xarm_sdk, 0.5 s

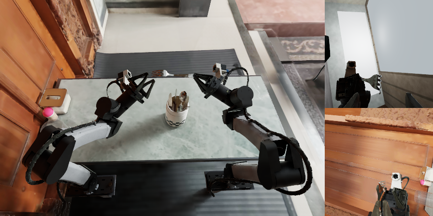R 335 -146 340, 52 82 24, 21 15 -97, 5. L 320 36 349, 52 -75 41, -19 37 91, 55. Camera -132 10 892, 51 -3 -86, -4 -100 1
right.set_servo_cartesian([335.2, -145.9, 340.1, -75.9, -5.5, -33.5])
right.set_gripper_position(41)
left.set_servo_cartesian([319.8, 35.7, 349.3, 65.7, 2.6, 33.4])
left.set_gripper_position(506)

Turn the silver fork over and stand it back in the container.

right.set_servo_cartesian([335.6, -145.3, 334.5, -76.6, -5.1, -33.0])
right.set_gripper_position(0)
left.set_servo_cartesian([320.4, 35.4, 343.5, 66.8, 2.9, 33.9])
left.set_gripper_position(509)
